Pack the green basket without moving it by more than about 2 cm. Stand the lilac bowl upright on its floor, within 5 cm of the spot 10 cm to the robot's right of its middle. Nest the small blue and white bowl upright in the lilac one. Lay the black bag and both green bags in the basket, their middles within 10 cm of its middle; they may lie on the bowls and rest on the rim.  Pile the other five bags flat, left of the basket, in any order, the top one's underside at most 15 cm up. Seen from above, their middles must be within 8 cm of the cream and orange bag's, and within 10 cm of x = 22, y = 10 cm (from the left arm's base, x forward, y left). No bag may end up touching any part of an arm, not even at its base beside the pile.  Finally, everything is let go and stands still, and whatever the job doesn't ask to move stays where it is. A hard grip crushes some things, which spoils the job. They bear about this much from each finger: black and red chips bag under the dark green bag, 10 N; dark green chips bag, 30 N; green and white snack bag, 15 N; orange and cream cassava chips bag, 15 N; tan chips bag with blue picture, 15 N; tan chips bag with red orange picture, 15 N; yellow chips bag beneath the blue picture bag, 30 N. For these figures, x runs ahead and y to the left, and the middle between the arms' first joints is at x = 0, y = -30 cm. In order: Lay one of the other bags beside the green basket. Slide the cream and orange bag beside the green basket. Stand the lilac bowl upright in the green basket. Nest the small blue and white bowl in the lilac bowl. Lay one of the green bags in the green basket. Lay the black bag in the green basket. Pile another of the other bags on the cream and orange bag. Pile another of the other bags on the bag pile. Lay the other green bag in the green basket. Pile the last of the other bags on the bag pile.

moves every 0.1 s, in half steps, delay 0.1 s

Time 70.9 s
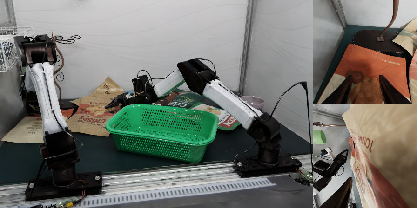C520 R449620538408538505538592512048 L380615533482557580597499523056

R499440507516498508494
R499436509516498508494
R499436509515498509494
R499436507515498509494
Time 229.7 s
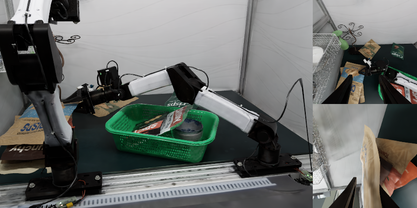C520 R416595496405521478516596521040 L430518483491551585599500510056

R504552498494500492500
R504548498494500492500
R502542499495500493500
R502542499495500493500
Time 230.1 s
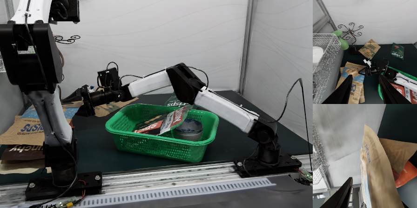C520 R417597496405521478516596521048 L430518483491551585599500510056

R502542499495500493500
R502542499495500493500
R502542499495500493500
R502538499495500493500
R502526499498500494500
R502512499
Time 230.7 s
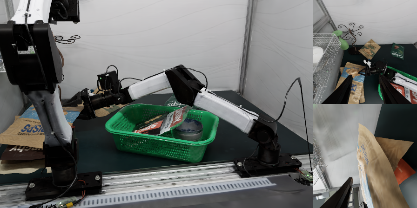C520 R417601496405523478518596520048 L430518483491551585599500510056

hold
hold
R519490505502500488500
R537478511503500481500
R556460516506500472500
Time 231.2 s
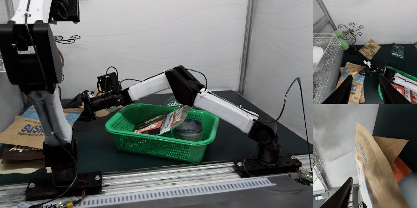C520 R418605495406526477522596519048 L430518483491551585599500510056

R565420521512498471500
R572386533515500474500
R577382540518500475500
R579392550514506481510
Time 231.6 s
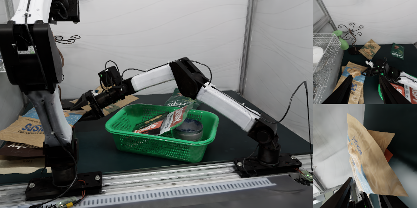C520 R426603496412542476537590521048 L430518483491551585599500510056

R580404553510512487510
R579418550505514491506
R578422552505518496500
R575420556504520500500
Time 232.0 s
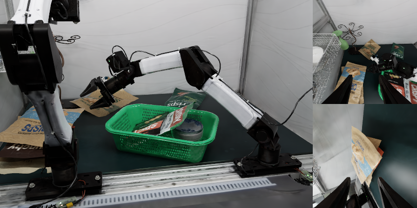C520 R436593503415549481545587521058 L430518483491551585599500510056

R576414558503520503500
R559414549505518507500
R561414553506520508500
R566418551506524508500
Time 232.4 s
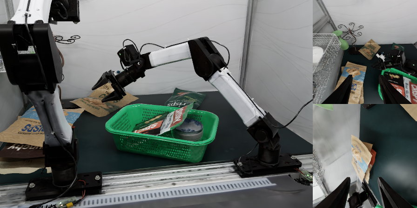C520 R446589510415550487548586517058 L430518483491551585599500510056

R575420556504528509500
R563420552506524510500
R566424555507528512500
R572436553507532512500
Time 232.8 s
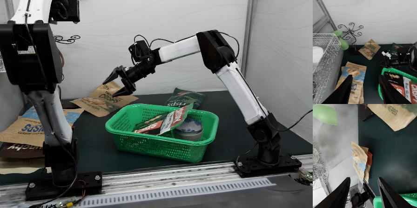C520 R456586516414550496550586511058 L430518483491551585599500510056

R583446554505536511500
R561442548505530511500
R560444551507532512500
R565454547508536514500
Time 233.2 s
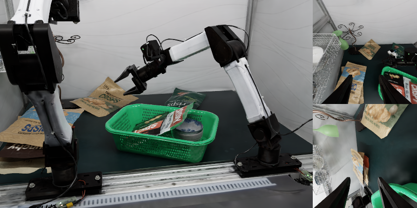C520 R466586522414550508550586503058 L430518483491551585599500510056

R576466542505538513500
R582468553507542512500
R581464560508544514500
R577460557510542513500
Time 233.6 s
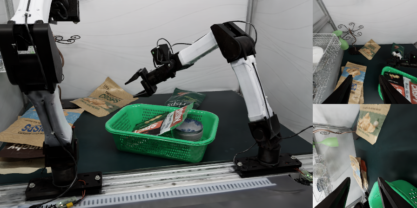C520 R477590526416550521550586493058 L430518483491551585599500510056

R577462555510544513500
R581464555510544513500
R578466552510544513500
R582468557508544514500
